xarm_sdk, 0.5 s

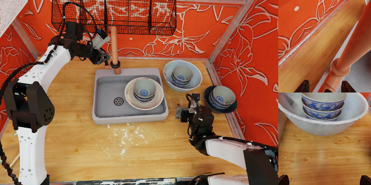R 354 -299 74, 89 -9 -45, -5 -99 10, 93. L 581 113 187, 48 -64 -60, -81 -59 -2, 43. Camera 0 0 717, 56 -7 -83, -3 -100 7
right.set_servo_cartesian([353.6, -299.1, 73.7, 167.8, -62.8, 7.8])
right.set_gripper_position(850)
left.set_servo_cartesian([580.6, 112.5, 187.3, -178.4, -53.2, -55.1])
left.set_gripper_position(396)

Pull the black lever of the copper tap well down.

right.set_servo_cartesian([353.7, -299.1, 73.8, 167.8, -62.8, 7.8])
left.set_servo_cartesian([579.9, 112.8, 184.4, -178.8, -52.9, -54.7])
left.set_gripper_position(87)
